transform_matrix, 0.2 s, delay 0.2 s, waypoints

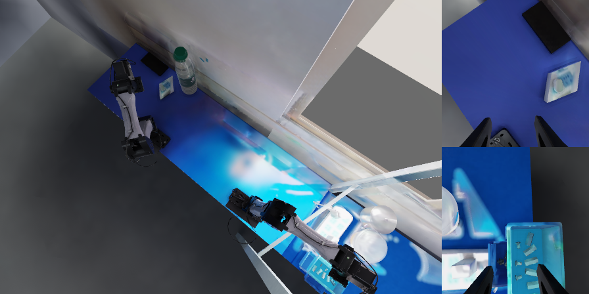R -13 -748 214, -14 -50 -85, -99 7 13, 50. L 113 461 182, 29 38 -88, 79 -62 -1, 49. Camera -108 -222 1348, 19 14 -97, 60 -80 0
right matrix: 0.005 -0.990 -0.143 -0.013 -0.862 0.068 -0.503 -0.748 0.507 0.125 -0.853 0.214; gripper: 0.050
left matrix: 0.547 0.786 0.289 0.113 0.686 -0.618 0.383 0.461 0.480 -0.011 -0.877 0.182; gripper: 0.049

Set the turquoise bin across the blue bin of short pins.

right matrix: 0.008 -0.991 -0.135 0.010 -0.885 0.056 -0.463 -0.717 0.466 0.124 -0.876 0.243
left matrix: 0.549 0.781 0.297 0.113 0.681 -0.624 0.382 0.461 0.484 -0.008 -0.875 0.183
